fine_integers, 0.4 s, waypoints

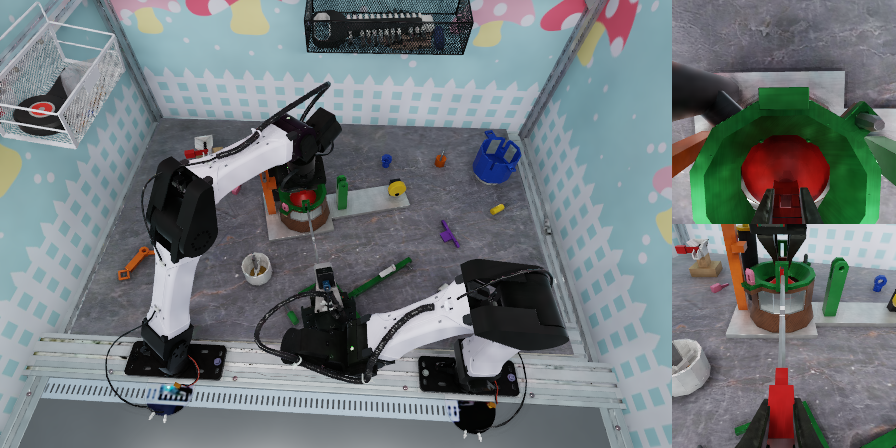R 143 6 118, 93 24 -27, 25 -97 1, 14. L 394 72 118, 33 8 -94, 24 -97 0, 16. Camera -198 -32 845, 56 2 -83, 5 -100 1
14285,591,11755,-23725,-3112,-18080,1353,39438,7178,11797,-30360,-3768,-5274,1588

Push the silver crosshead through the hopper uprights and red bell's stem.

15315,917,10874,-23853,-3062,-17730,0,39440,7111,11811,-30361,-3749,-5305,0
